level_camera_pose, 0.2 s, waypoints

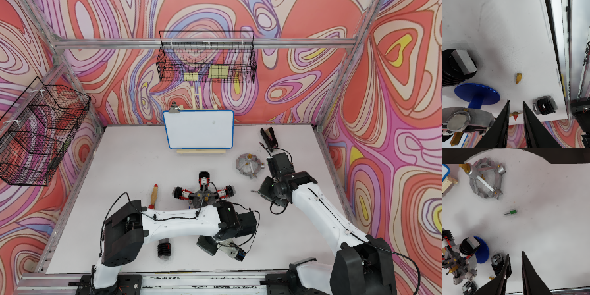R 173 754 394, -11 93 35, 86 27 -44, 16. L -47 804 255, -26 95 16, -50 1 -87, 19. Camera 881, 0 77 64, 100 0 0
R543689349489593535586527456016 L488701314474595516450501413019

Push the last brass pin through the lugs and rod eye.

R543688349489593535586527456015 L488704313473595519443500418019
